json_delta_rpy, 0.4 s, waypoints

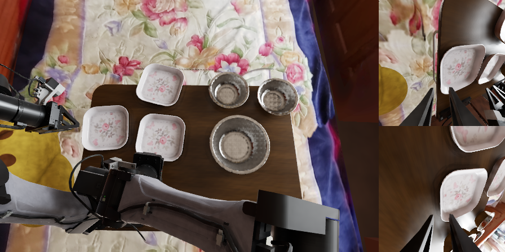R 136 103 54, 41 -6 -91, 90 -10 42, 30. L 244 357 58, 2 -42 -91, 7 -91 42, 30. Camera 86 1 609, 28 1 -96, 2 -100 -1

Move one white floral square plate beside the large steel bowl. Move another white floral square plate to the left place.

{"right": {"position": {"x": 13.7, "y": -1.7, "z": -36.8}, "rotation": {"roll": 0.0, "pitch": 0.2, "yaw": 0.0}, "grip": 0.31}, "left": {"position": {"x": -0.6, "y": -17.4, "z": -38.7}, "rotation": {"roll": 0.0, "pitch": -0.3, "yaw": -0.4}}}
